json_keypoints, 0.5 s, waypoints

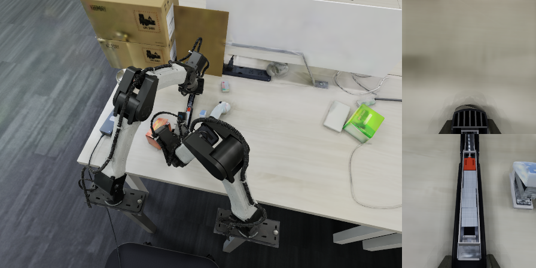R 310 62 14, 83 5 -55, 7 -100 1, 29. L 527 76 18, 46 2 -89, 6 -100 1, 27. Camera -165 -112 855, 49 11 -86, 21 -98 0
{"right": {"points": [209.9, 55.8, 80.6, 307.9, 86.5, 14.0, 311.3, 37.6, 14.5]}, "left": {"points": [471.9, 73.4, 125.1, 528.2, 52.7, 18.6, 525.3, 99.7, 18.3]}}

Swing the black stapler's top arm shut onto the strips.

{"right": {"points": [209.9, 56.2, 81.1, 308.8, 71.6, 14.1, 310.1, 51.6, 14.4]}, "left": {"points": [471.9, 71.8, 155.1, 528.3, 53.8, 48.3, 525.2, 98.6, 48.5]}}
